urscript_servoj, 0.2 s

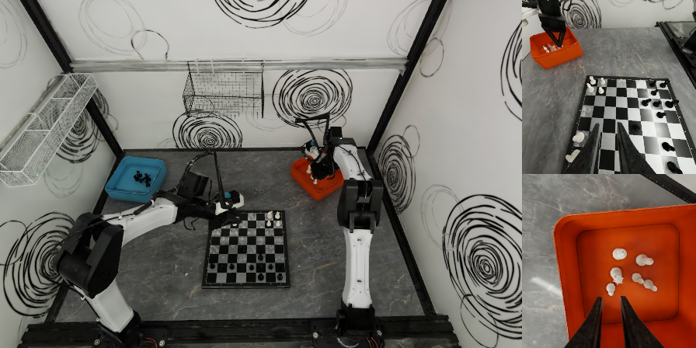R joints -3 143 129 -59 -10 -31, 551 -301 61, 30 17 -94, 49 -87 -1, 23. L joints -27 101 63 -15 44 45, 320 10 127, 7 -81 -58, -100 -6 -4, 23. Camera -135 -55 896, 64 -2 -77, -2 -100 0
servoj([-0.0494, 2.4912, 2.2501, -1.0379, -0.1815, -0.5325]) # right
rq_move(190) # right
servoj([-0.4652, 1.7582, 1.0989, -0.2536, 0.7690, 0.7865]) # left
rq_move(191) # left

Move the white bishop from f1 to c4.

rq_move(189) # right
servoj([-0.4971, 1.8513, 1.3369, -0.6180, 0.5630, 0.8457]) # left
rq_move(190) # left
